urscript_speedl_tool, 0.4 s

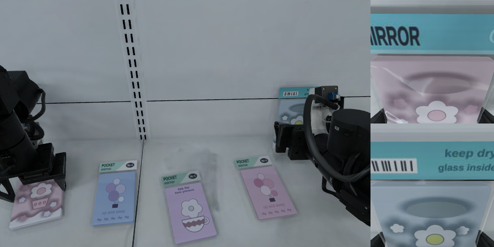R 248 400 434, -4 28 96, 100 0 4, 87. L -288 454 302, 0 100 -2, 96 0 29, 87. Camera 470, 0 67 74, 100 0 0

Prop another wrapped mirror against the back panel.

speedl(in_tool([-0.001, 0.002, 0.002, -0.01, 0.00, 0.00]), a=5) # right
rq_move(0) # right
speedl(in_tool([0.011, -0.005, -0.102, 0.05, 0.30, 0.14]), a=5) # left
rq_move(49) # left
